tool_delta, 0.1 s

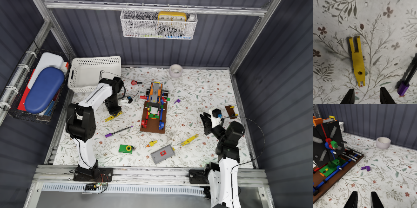R 255 780 366, -46 25 85, 88 1 47, 19. L -239 912 442, -12 98 -13, 48 -5 -88, 34. Camera 981, 1 88 48, 100 -2 0

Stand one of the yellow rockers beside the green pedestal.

R500500500500500500499 L511486498506499498500
